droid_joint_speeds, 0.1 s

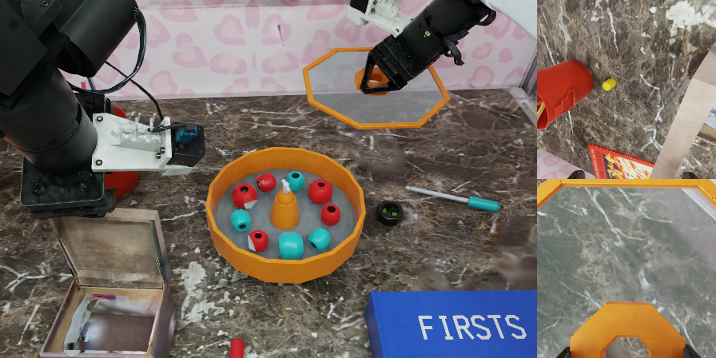R joints 7 137 139 -64 -19 -34, 553 -189 157, 39 38 -84, 71 -71 1, 58. L joints -32 82 82 -69 -15 56, 285 174 215, 42 3 -91, -91 -6 -42, 55. Camera -56 19 543, 71 -4 -70, -6 -100 0

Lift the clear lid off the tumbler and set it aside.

[0.07, 0.21, -0.06, 0.42, 0.03, 0.16, 0.51, 0.00, 0.00, 0.00, 0.00, 0.00, 0.00, 0.42]
